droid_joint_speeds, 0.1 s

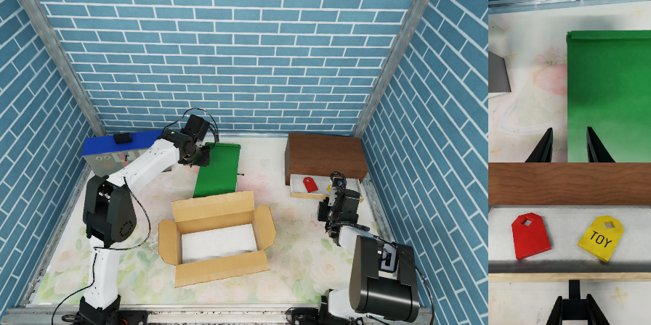R joints -12 81 28 15 -6 -4, 357 -367 62, 77 -7 -63, -9 -100 1, 20. L joints -27 123 113 -50 -12 -20, 493 92 140, 52 -4 -85, -8 -100 1, 32. Camera -132 -48 875, 64 -2 -77, -1 -100 2

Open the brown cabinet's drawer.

[-0.02, -0.16, -0.11, -0.05, -0.02, -0.01, 1.00, 0.00, 0.00, 0.00, 0.00, 0.00, 0.00, 0.66]
